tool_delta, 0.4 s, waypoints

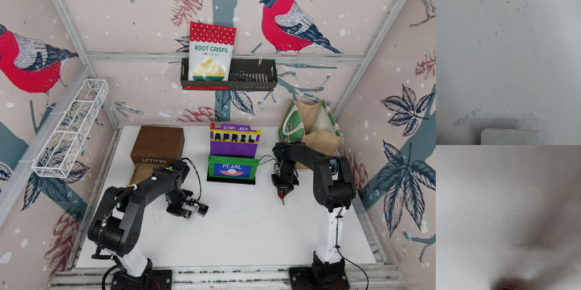R 302 903 460, 1 95 -30, 100 1 7, 17. L -101 873 358, 26 96 -13, -40 -2 -92, 23. Camera 919, 2 78 63, 100 -2 0

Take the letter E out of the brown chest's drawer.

R497500501500498500483 L499501515499502501477
